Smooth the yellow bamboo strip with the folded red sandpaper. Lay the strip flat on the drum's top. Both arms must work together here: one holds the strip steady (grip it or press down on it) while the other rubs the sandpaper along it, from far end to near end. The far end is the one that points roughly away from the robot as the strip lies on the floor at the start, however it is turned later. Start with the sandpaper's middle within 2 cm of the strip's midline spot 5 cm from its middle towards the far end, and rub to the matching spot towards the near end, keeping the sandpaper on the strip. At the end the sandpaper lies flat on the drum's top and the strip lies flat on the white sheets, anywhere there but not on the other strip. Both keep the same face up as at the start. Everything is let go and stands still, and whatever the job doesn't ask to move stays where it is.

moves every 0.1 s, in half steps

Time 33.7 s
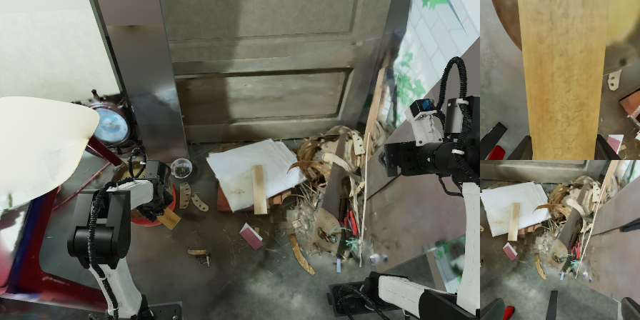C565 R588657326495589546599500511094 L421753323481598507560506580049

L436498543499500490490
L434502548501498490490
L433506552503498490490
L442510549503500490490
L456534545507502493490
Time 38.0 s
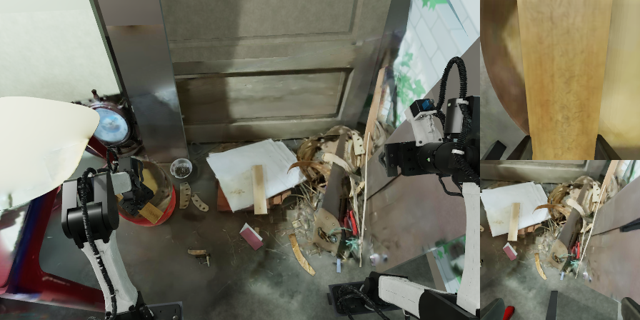C565 R588657326495589546599500511094 L404766330487599503557505582049

L500510536514500500490
L500502532512500499490
L500502532512500499490
L500504532512500499490
L500504534514500500490
L500502534514500500490
L500504534512500499490
L500504532512500499490
L500504532512500499490
L500504534514500500490
L500504534514500500490
L500504534512500499490
L500504532512500499490
L500504532512500499490
L500502534514500500490
L500502534514500500530
L500504534512500499530
L500504532512500499526
L500502532512500499500
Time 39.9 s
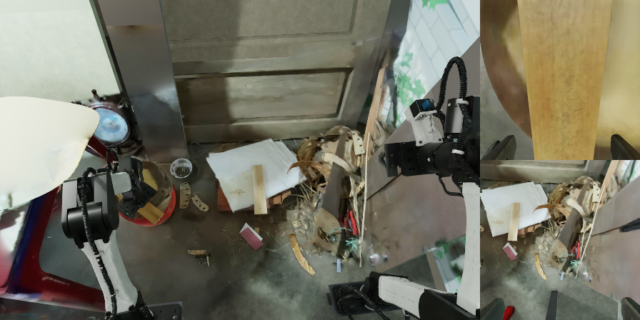C565 R588657326495589546599500511094 L404766330487599503557505582077

L500504534514500500500
L500504534514500500500
L500482536514500502516
L500460536514500502516
L503436539514504502509
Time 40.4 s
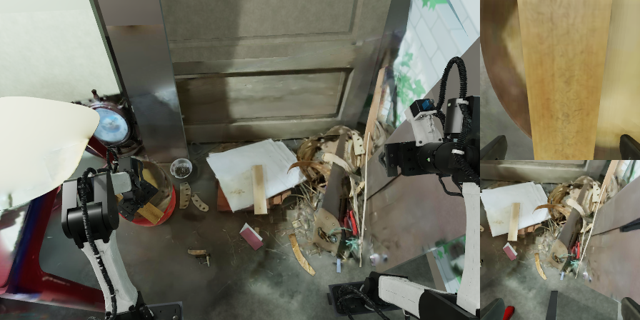C565 R588657326495589546599500511094 L404766330487599503557505582092

L507414543516510504500
L526418533509524505500
L544438517503536506500
L560464507495546505500
L565482498493550507500
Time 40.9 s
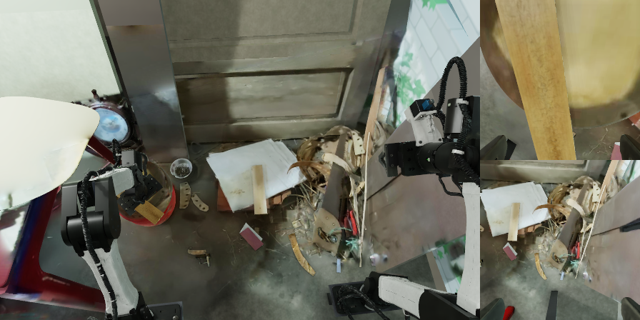C565 R588657326495589546599500511094 L410757332487599506570505572092

L559488495493552509500
L557488497495552509500
L556490501495554509500
L556492503495554509500
L555502497493554509500
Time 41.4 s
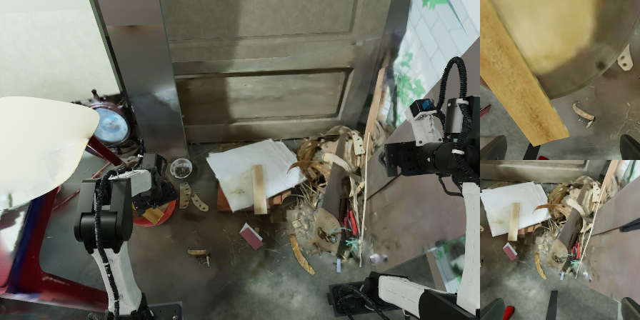C565 R588657326495589546599500511094 L422758329485599502589512544092

L556514489489554509500
L554522486489554509500
L554526488489554509500
L554532490491554509500
L555534497493552509500
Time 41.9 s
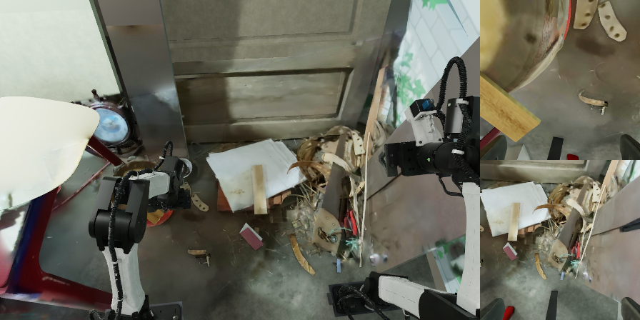C565 R588657326495589546599500511094 L433761327483598501598517511092

L556532505497552510500
L557530513499554508500
L557532515499554506500
L558532517501554506500
L560534519501554506500
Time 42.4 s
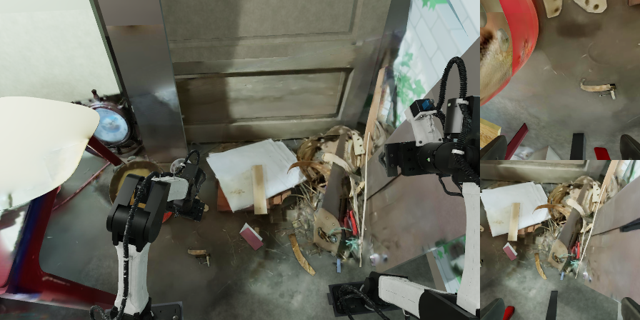C565 R588657326495589546599500511094 L443766323479598498595520477092

L562534524502554504500
L563534526504554502500
L561534526504554502500
L564536524504554502500
L566538522504554502500
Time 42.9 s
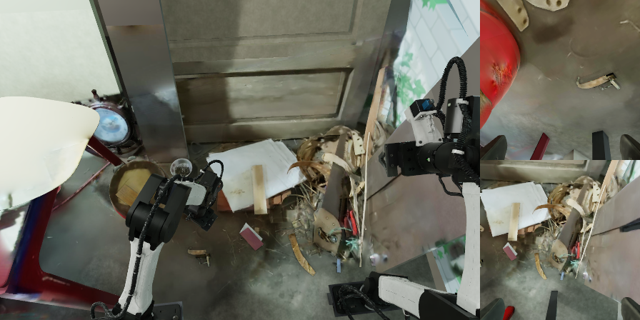C565 R588657326495589546599500511094 L453772321476597499581520445092

L566538520504554502500
L566538520502554502500
L566538520502554502500
L568540518502554500500
L567540514502554500500
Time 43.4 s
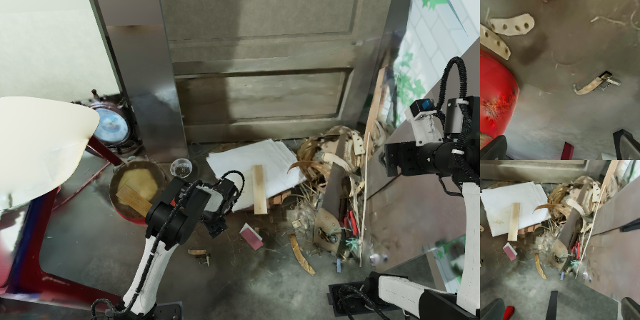C565 R588657326495589546599500511094 L463778319474597502558517421092

L567540512502554500500
L569540512502556500500
L569540512502556500500
L569542510500556500500
L569542508500554500500
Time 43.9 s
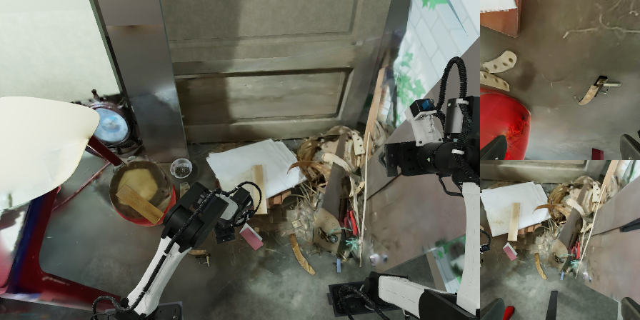C565 R588657326495589546599500511094 L473785316473596505528513405092

L570544506500554500500
L570542504500554500500
L568544504500556500500
L568542504500556500500
L568544502500556500500
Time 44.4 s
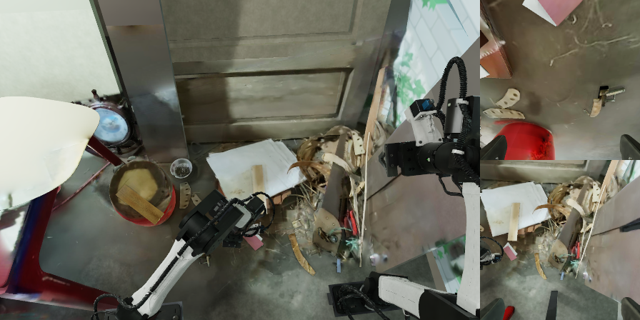C565 R588657326495589546599500511094 L483792314473596509495508400092

L568544500498556500500
L569544498498556500500
L567544496498556500500
L563546492496556500500
L562546489496556502500
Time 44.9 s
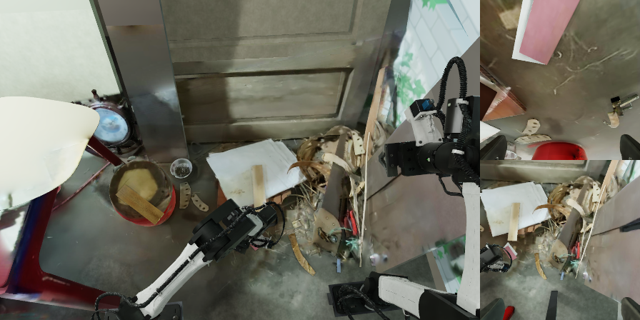C565 R588657326495589546599500511094 L493799311475596512462502408092

L562550487494556501500
L560550485492556501500
L557558483492556501500
L553564478490554501500
L537552480492540501500
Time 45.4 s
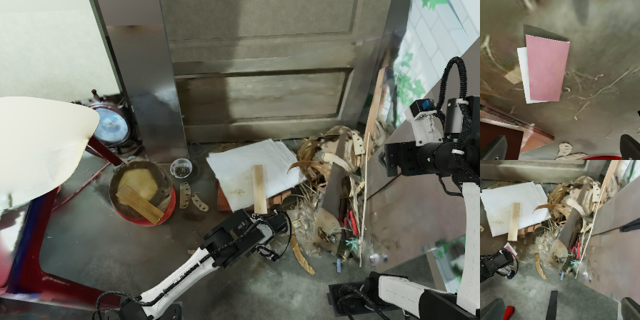C565 R588657326495589546599500511094 L503808309478596516434497425092

L528552485494528499500
L523550493498518496500
L525554497499512494500
L521552494501510494500
L523538495501508492500
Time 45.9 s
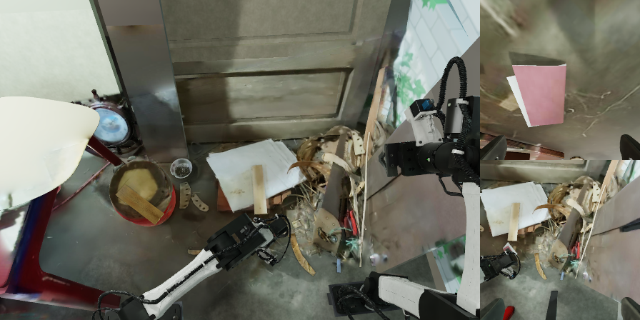C565 R588657326495589546599500511094 L503815309478596516428494431092

L523532497501506492500
L526530499503504492500
L528532499503504490500
L524520501503502492500
L522506503503502492500
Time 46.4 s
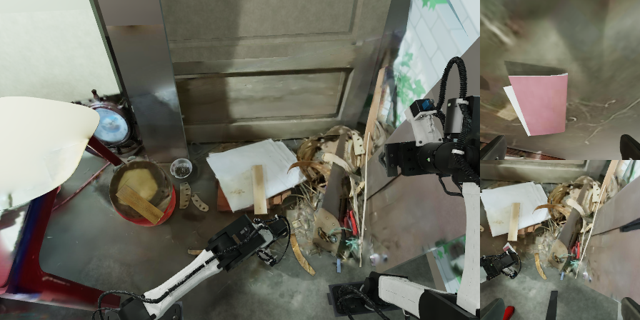C565 R588657326495589546599500511094 L504818309478596516427495432092

L524502505503502492500
L524504503503500492500
L524504503503502492500
L524504503503502492500
L524504503503502492500
L524504503503502492500
L524504503503502492500
L524504503503500492500
L522504503503500492500
L512504501
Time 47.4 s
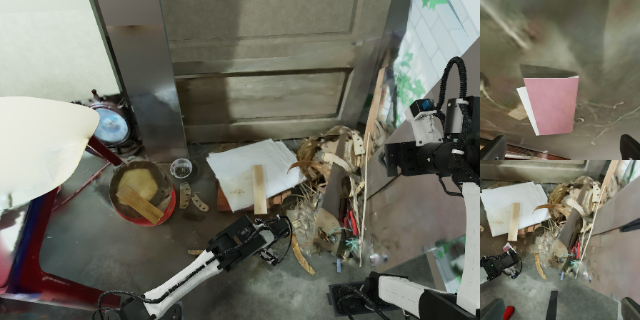C565 R588657326495589546599500511094 L506817310480596518427497432092

L504506498
L502506498
L502506498
L502506498
L502506498
L500506498
L502506498
L500506498
L500506496
L502506498
L497518490498500502500
L494530483496500503500
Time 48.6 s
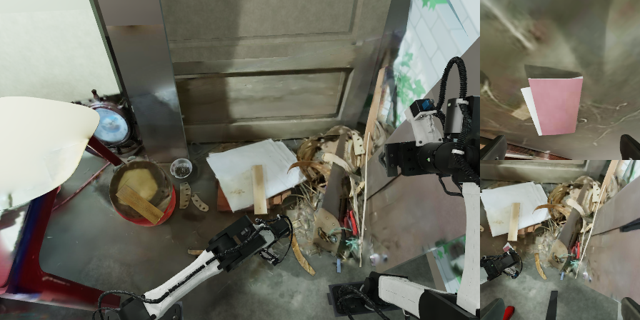C565 R588657326495589546599500511094 L507818310481597518427499432092

L498540484496502503500
L496544481495502505500
L492542483493502507500
L488536482493500507500
L482534482493500509500
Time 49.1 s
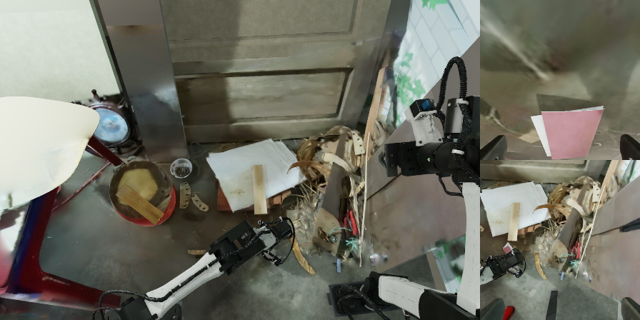C565 R588657326495589546599500511094 L510824311483597520426501433092

L476534479493500509500
L476528479493500509500
L475524477493500509500
L478522479493500507500
L487512488495498505500
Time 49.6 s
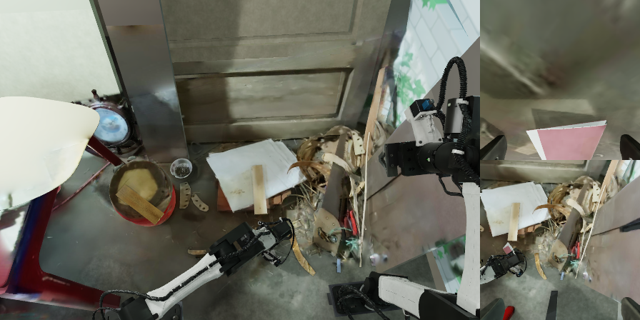C565 R588657326495589546599500511094 L510827311482597519426500433092

L495504495498498502500
L493506495
L489506493
L489506493
L489506493
L489506493
L489506493
L489506493
L489506493
L491506493
L491506491
L491506491
L491506493
L491506493
L491506493498498502460
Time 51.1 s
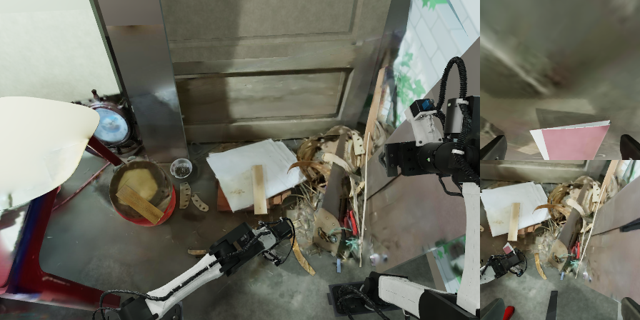C565 R588657326495589546599500511094 L511827311483597519426500433084

L491506493498498502460
L491506493498498502460
L491506493498498502460
L491506493498500502460
L491506493498500502460
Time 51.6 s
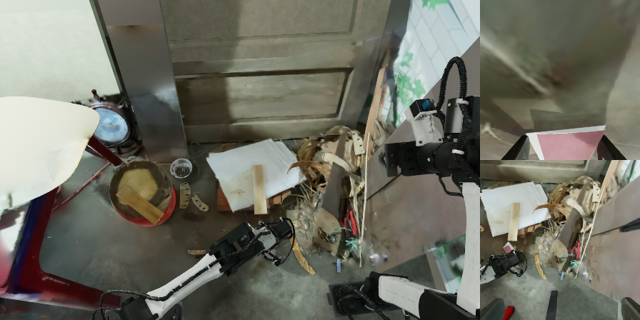C565 R588657326495589546599500511094 L511827311483597519426500433055

L491506493
L500490498498500500490
L509476505500500496490
L507456505
L511434505
L524412515503500494490
L545396530507500489490
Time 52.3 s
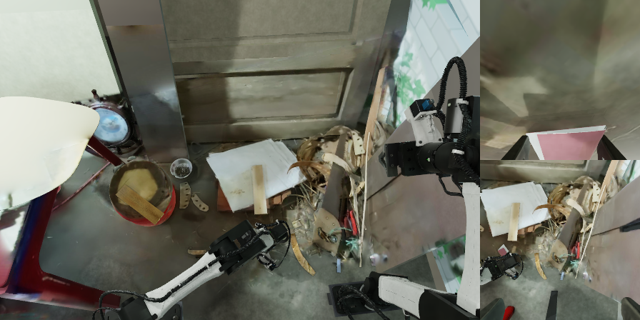C565 R588657326495589546599500511094 L504823306477596515426493433055

L556402539510500485490
L552416537510500485490
L539448527507498489490
L526472517505500493490
L522484515505500493490
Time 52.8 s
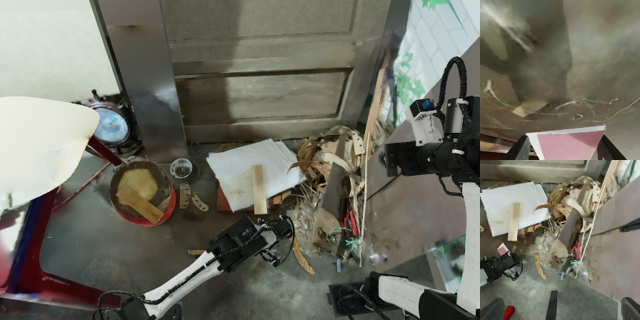C565 R588657326495589546599500511094 L508815309480596517426496433055

L520488515505500495490
L519494512503500494490
L517498512
L517498512
L517498510
L517498510
L517498512
L517498512
L517498510
L517498510
L517498510
L517498512
L517498510
L517498510
L515498510
L515498512
L515498510
R492502503502498500500 L513482510502494496490
R483506506 L513468510502490498490
R458516511504494500500 L499450506502480500490
R436526514506490501500 L488430503500472502490
R423532517508490503500 L479414504500468504490
R427528521510494503500 L480404512500464502490
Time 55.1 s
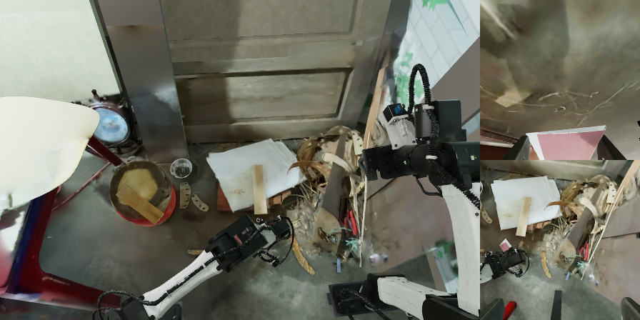C565 R576663327489589543598502521094 L504811306475596513434493425055

R430526526512496503500 L484402518502462500490
R455514523510500501500 L488424515500472500490
R455518521510500501500 L480430512500472502490
R451524522510500501500 L473432509498472504490
R435540522506496503500 L463424510497468506490
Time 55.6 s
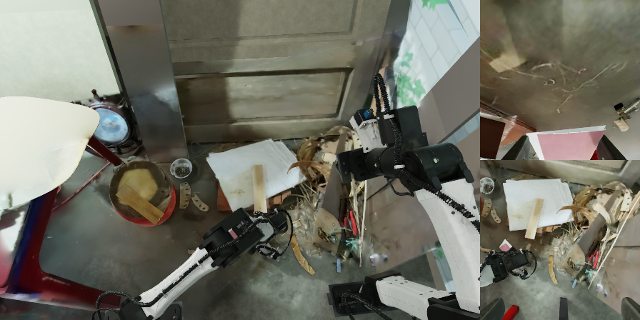C565 R564669329485589544596502528094 L499802307472596508449492415055

R447532522506498503500 L474426515500472502490
R447532524508500503500 L476426519500472502490
R441540525506500501500 L474426519500472502490
R431552524504496500500 L463424520500470502490
R445544523 L468430516500474502490
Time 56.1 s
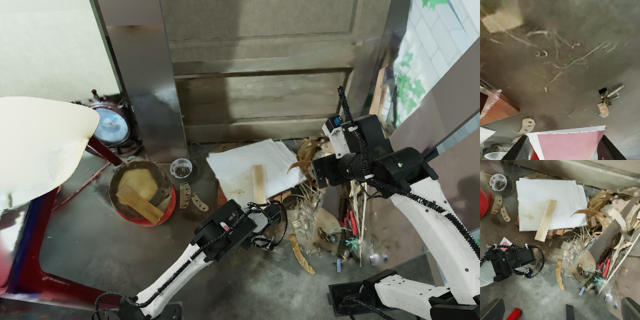C565 R551677330481588543594504535094 L492795310469595503464491407055

R445544522506500501500 L468430518500474502490
R439544519508500503500 L467430520500474502490
R427552517508496503500 L459428519498470504490
R443544517506498501500 L466434518498476504490
R443542517508498503500 L461432519500474502490
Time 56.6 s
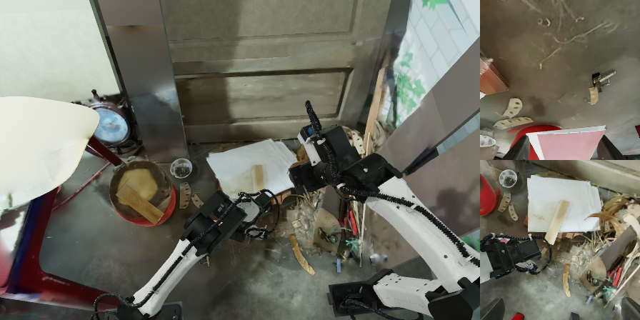C565 R539686330477588542591504541094 L485788313468595498480490403055

R438542515512498503500 L458430517500474504490
R426550509512496503500 L451426520498470504490
R442540511510498503500 L463434520500476502490
R444538515512500503500 L461434519500474502490
R438538513513500506500 L456434517498474502490
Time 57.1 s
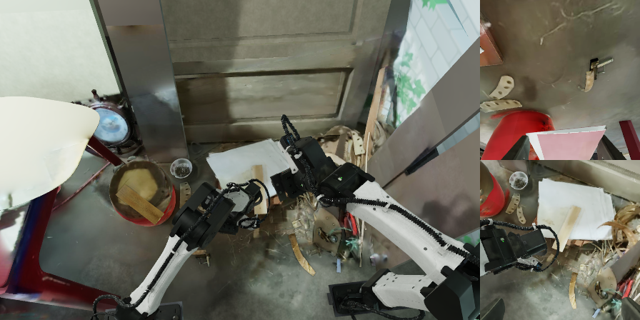C565 R527693330473586544588504547094 L477782317467594492495490401055

R425550507513496506500 L449430520498470502490
R443542507510498503500 L458436517498476502490
R444538509511500505500 L458434517500476502490
R438536511513500508500 L456434517500476502490
R425548503513496508500 L449428520500472502490
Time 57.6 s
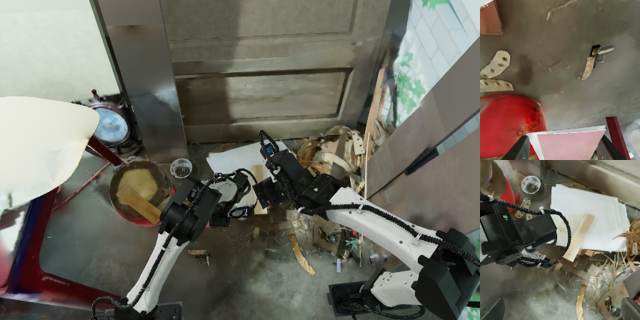C565 R515701328468583545585504552094 L468777321468594487511490401055

R443542505509498505500 L458436517500476502490
R443540505511498505500 L455434519500476502490
R439538507515500508500 L457432521502474500490
R426548499515496508500 L452426528504472500490
R444542499511498505500 L464430528504478500490
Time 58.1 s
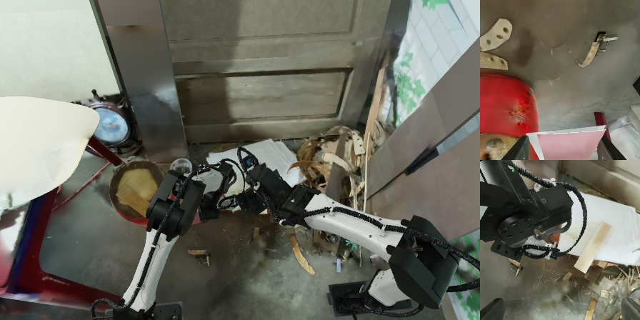C565 R503711325463581546581504558094 L458771324470593481528490404055

R445540503513500508500 L460432527504476500490
R441538505515500510500 L460432527504476500490
R428548499515496510500 L452426530506472499490
R444542497511498507500 L462430530506478499490
R441536501513498510500 L460428531508476499490
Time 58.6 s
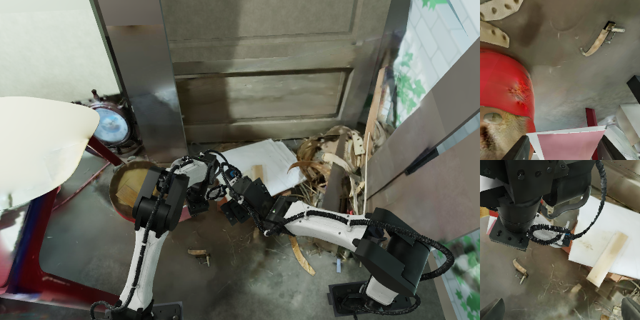C565 R491719323458577548578503563094 L449767328472593477542491410055

R433530504517498512500 L460430531506476499490
R419538500518496514500 L452430530506472499490
R435528502515498512500 L460434527506478499490
R431520504516498514500 L456434527506478501490
R425514507518498516500 L454434527506476501490
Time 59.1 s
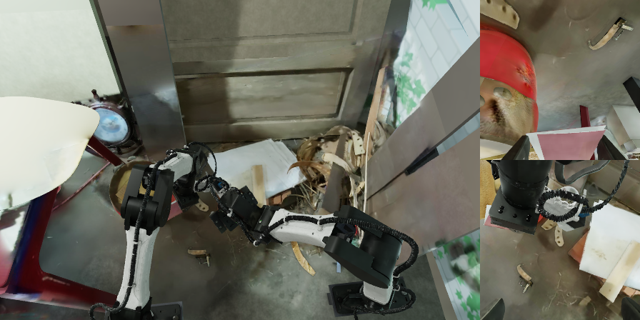C565 R482728321453574549574503567094 L441763331475594475555492417055

R411526503520496519500 L448432532508472499490
R431520502516496514500 L457438525508478499490
R434522500516496514500 L451446518504478500490
R427520501520496517500 L451454518502476500490
R414530498522494519500 L443458519502472498490
